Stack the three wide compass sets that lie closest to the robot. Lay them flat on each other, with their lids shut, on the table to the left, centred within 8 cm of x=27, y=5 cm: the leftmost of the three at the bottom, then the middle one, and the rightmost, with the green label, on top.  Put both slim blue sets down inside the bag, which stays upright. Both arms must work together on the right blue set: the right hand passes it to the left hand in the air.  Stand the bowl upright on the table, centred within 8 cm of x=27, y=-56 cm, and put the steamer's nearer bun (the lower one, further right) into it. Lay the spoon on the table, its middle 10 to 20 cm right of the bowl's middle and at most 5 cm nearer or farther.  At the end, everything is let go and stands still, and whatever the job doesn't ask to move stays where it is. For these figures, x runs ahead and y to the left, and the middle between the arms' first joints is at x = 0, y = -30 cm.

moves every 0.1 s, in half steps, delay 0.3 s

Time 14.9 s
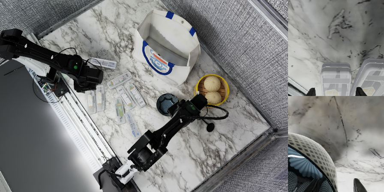C575 R536785298482598512556520420041 L433784328501599483598502518048

R507502505
R507502505
R508500507
R508500507
R507500505
R507500505
R507500505
R507500505
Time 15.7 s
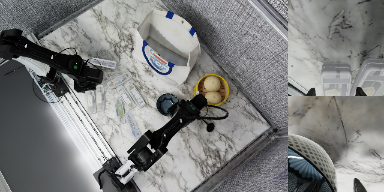C575 R536785298483598513557520420041 L433784328501599483598502518048

R505500504
R505500504
R505500504
R505500504
R505500504
R505500504
R503500503
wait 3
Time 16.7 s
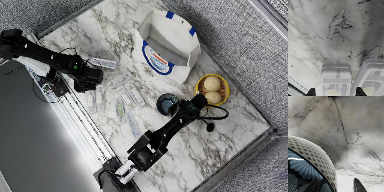C575 R537785299484598513557520420041 L433784328501599483598502518048

L499510502
L499518502
L499524502
L506520500
L509514499
L506518502
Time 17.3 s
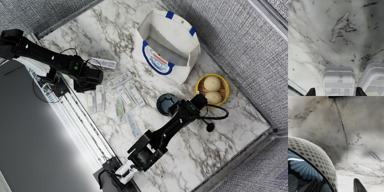C575 R537785299484598514557521420041 L431786328499599483598504518048

L508516501
L508516501
L509510499
L509504499
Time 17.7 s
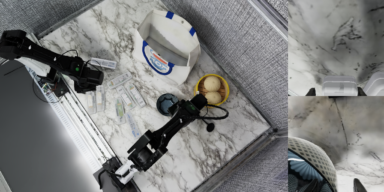C575 R537785299484598513557521420041 L432789328499599483598504518048

L511500500
L508500501
L506500502
L504500501
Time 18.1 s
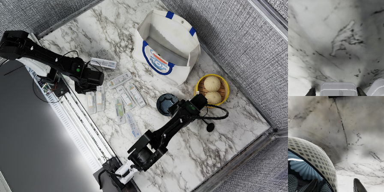C575 R537785299484598513557521420041 L432790328500599483598503518048

L504500501
hold
L504498499
L504498499
L504498499
L504498501
L504498501
L504498499
R502498501500500500494 L504498499499500497494
R502498501500500500494 L504498499499500497494
R502498501500500500488 L504498501499500497488
R502498501500500500488 L502498501501500498488
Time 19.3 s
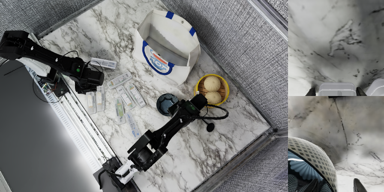C575 R537785299484598513557521420038 L432791328500599483598503518046

R502496501500500500488 L502498501501500498488
R502496501501500498488 L502498501501500498494
R502496501501500498488 L502498501498500499494
R502496501501500498491 L502498501498500499494
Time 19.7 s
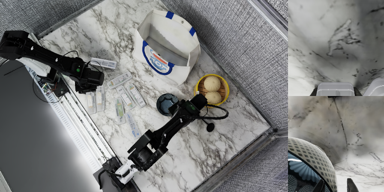C575 R537786299483598513557520420022 L432791328501599483598503518039

R502496501501500498493 L502498501499500497504
R502496501501500498495
R502496501502500501495
R502496501502500501495
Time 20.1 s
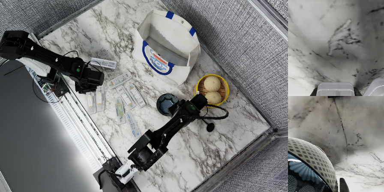C575 R537786299484598513557520420006 L432791328501599483598503518039

R500496500502500501495
R500474500502500501504 L502470501
R500452500 L502442501
R500422494 L501414528500496500500
R498396487 L503396552500492500500
R493408459 L493422578501488503500
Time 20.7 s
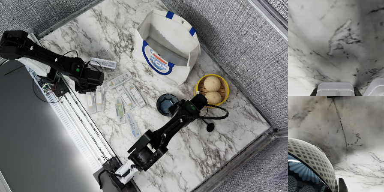C575 R537785299484598512557520420005 L432789328501599483598502518039

R488422438 L479452584502492507500
R487434423 L474474580500494511500
R485452416 L481480578499496508500
R482468415 L491478580499498502500
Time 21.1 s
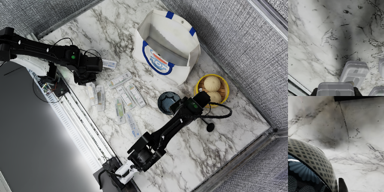C575 R538775297484598513556520420005 L434777340506598484596499529039

R481478417502494501500 L495482579499498502500
R484482420502494501500 L495486579499498502500
R488484421504494499500 L499488580500498500500
R488488426505492498500 L498490582500498500500
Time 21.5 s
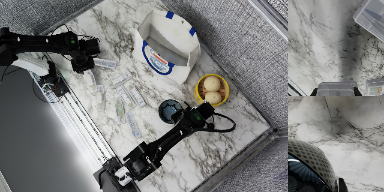C575 R537772284483598512554520418005 L431775354504599484593502538039

R488498428505492498500 L500490583500498500500
R488506432505492498500 L501492585500498500500
R493512438506492496500 L501492585500498500500
R495520456506492496500 L501494585501496498500
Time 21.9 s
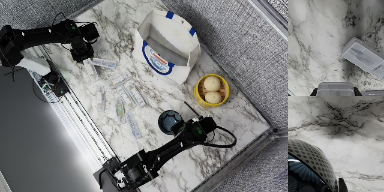C575 R537773272482598511554519418005 L430775368505599484589503545039

R497526473508492494500 L501496587501494498500
R499530485508494494500 L501498587501494498500
R500524494508494494500 L502502590501494498500
R501520496508496494500 L503504592503494499500
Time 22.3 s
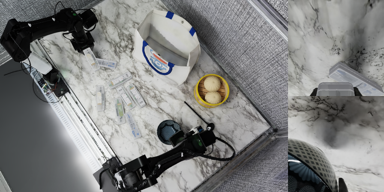C575 R536778264481598511554519418005 L429776382506598483586503551039

R502518501508496494500 L504506591503494499500
R498516499505498498500 L503518586503494499500
R496512499 L503528575503494499500
R496510499 L502532565503496499500
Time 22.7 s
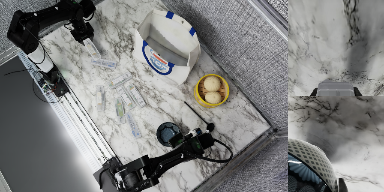C575 R536783263483598512556519420005 L428777396507598483582504557039

R492510497 L505524551
R491508497 L507522539505500498500
R491506497 L509522529507500498500
R489504496 L508524520
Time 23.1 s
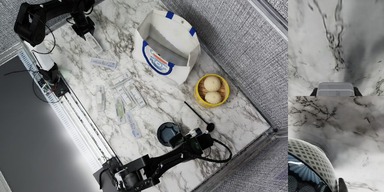C575 R537785263485598512557519420005 L427783405508598482580505560039

R489504496 L505526515
R489504496 L499526508
R489504496 L500526506
R489504496 L498526506
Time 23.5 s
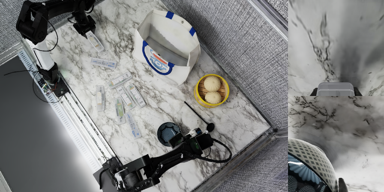C575 R537785263486598513557519420005 L429785408509598485580502561039

R487504495 L498526506
R489502496 L499522504
R489502496 L499516504
R491500497 L499510504
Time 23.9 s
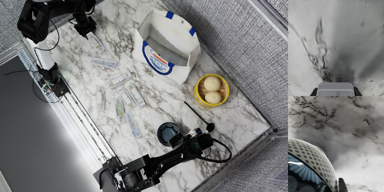C575 R537785263485598512557519420005 L429789408509598485580502561039

R491500497 L497508503
R491500497 L497508503
R491500497 L496508501
R492500499 L496508501
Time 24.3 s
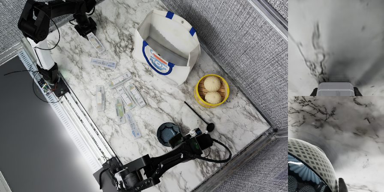C575 R537785263485598512557519420005 L429790409510598485580501561039

R492500499 L496508501
R494498500 L497508501
R494498500 L497508501
R494498500 L497506503
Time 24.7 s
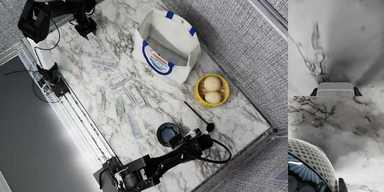C575 R536785263484598513557520420005 L429790408510598485580501561039

R494498500 L497504503
R494498500 L497504503
R494500500 L497504503
R494498500 L499504504
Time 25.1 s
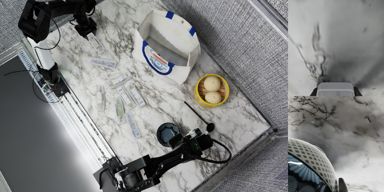C575 R536785263484598513557520420005 L429790408509598485580502561039

R496498501 L497504503
R496498501 L497504503
L497502503
L497504501
L499502504
L497502503
L497502501
L497504501
L497502503
L497502501
L497504501
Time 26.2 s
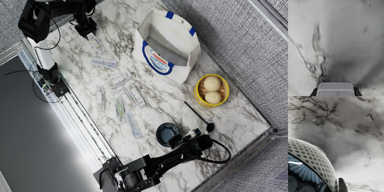C575 R536786263483598513557520420005 L429790408509598485580502561039

L497504501
R502498501503500499523 L497504501499500502523
R502498501503500499523 L497504501499500502523
R503498499501500498515 L497504501499502502514
R503500497 L497502501
R504500495 L497504501
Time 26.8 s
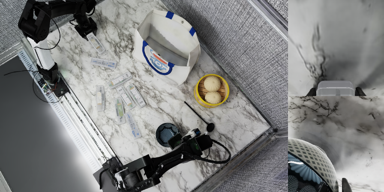C575 R535785263482597514556522420027 L429790408509598485580502561061

R504500495 L497504501
R504470495 L497470501
R504440495 L497436501
R522410514501494490500 L505408474501506503500
R543392534506490483500 L512388449506510500500
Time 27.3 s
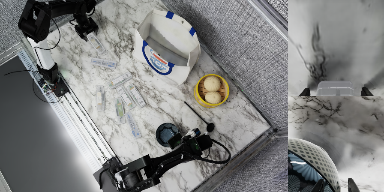C575 R535785263482597514556523420028 L429790408509598485580502560061

R552414550508484477513 L514404420506514502500
R547442557507482479513 L514430407505516504500
R545468559505480480506 L508460407502514507500
R552482561505480480511 L501476407501512509500
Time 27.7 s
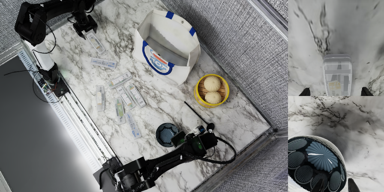C575 R541770267489598518560521423034 L431777403510599487583499556061

R562488565506480479511 L506476411504510508500
R567490567507480475506 L508476413507510505500
R572490571506480470512 L509476416507508505500
R577490574507480469512 L508478418507508505500
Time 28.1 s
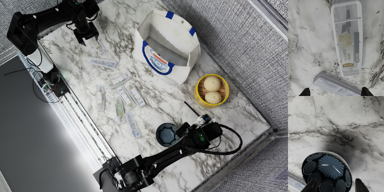C575 R546765277495598521569519430050 L434772388507599487589500546061

R579490575508482467506 L508480418507508505500
R584490575506482466510 L508482418507508505505
R584492573505482463510 L506484417507506505505
R586492573505482463505 L507484420507506505500
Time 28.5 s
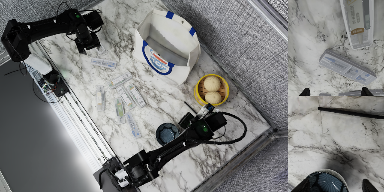C575 R553762287502597526577515438062 L437769373505599490593499537061

R584494573505482463507 L507486420507506505500
R586494575505482463507 L507486420509506505500
R586494575503482463500 L507486422509504505500
R585496577503482463500 L511486423509504503500
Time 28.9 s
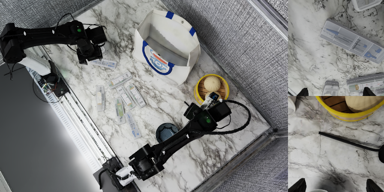C575 R562760298511595530584507446074 L440768358503600491596499528066

R585498577501484462500 L514484424510504501500
R584500575501484462500 L520484426508504501500
R581510571500486464500 L521496429508504503500
R574520565499486468500 L518506437508502503500
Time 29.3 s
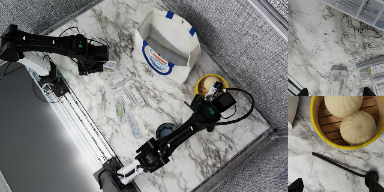C575 R571759309520592534589497455078 L441768343500600494598501518066

R567524556497490471500 L517510447508502503500
R562522548498492476500 L520506456507500498500
R549516536499496480500 L523498470506498496500
R538520524497498484500 L521504482505498493500
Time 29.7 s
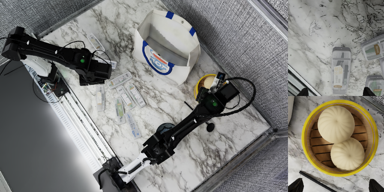C575 R579760318527589537592488463078 L442770331496600497599504512066

R527526514495500490500 L519510490502496494500
R523530513494500492500 L515514495
R523534513494500492500 L508520494
R523532513494500494500 L504522495504500499500
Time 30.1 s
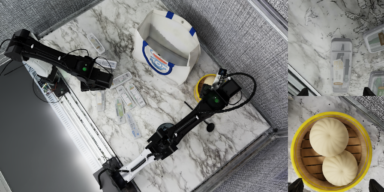C575 R583762321530588538592483465078 L444771327497600498599503511066

R522530514494502492500 L502520494
R522530514496502492500 L504520495
R519530511496502494500 L503516497
R520526509496502494500 L504512499
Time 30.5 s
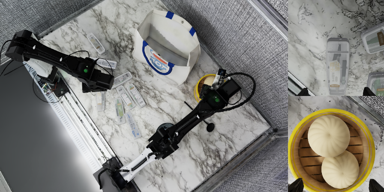C575 R584765322529589536593483466078 L445774326498600498599502511066

R520524509496502492500 L504506499
R518518509496502492500 L503504499
R518514509499502491500
R518514509499502491500
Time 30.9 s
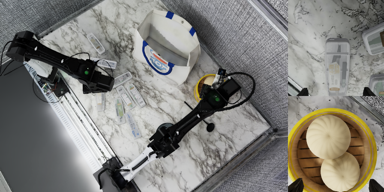C575 R584767322528589535593484467078 L445775325499600498599502511066

R518514509499502491500
R522506510500502489500
R521504512500502489500
R519504511499502491500
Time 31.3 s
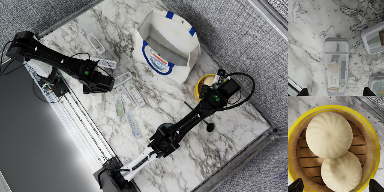C575 R583768322527590535593485467078 L446776325499600498599501511066

R517504511501502492500
R517506511501502492500
R514510507500502494500
R514510507498502493500
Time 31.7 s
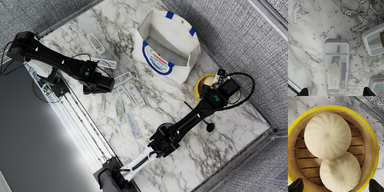C575 R584767322529589535593483467078 L446776325498600500599502512066

R514508507500502494500
R514506507500502494500
R514506507500502494500
R514506507500502494500
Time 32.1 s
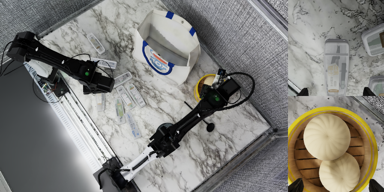C575 R584768322529589535593483467078 L446776325498600500599502512066

R514506507500502494500
R514506507500502494500
R513506507
R511508506
R507508505
R503510503
R504510501
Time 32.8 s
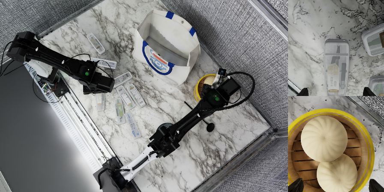C575 R586767323532588535592480466078 L446776325498600500599502512066

R503508503
R504508501
R502508501
R502508501
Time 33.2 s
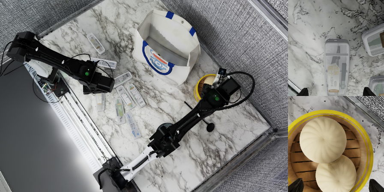C575 R586767323532588535592480466078 L445776325498600500599502512066

R502508501
R502508501
R502508501
R502508501
R502508501
R504532499497494503500 L502522494
R507552498494488504500 L503540491
R507566498494486506500 L503554486
R507560498495488507500 L501556492
R506542500499492504500 L504548495
R511524500 L507538498
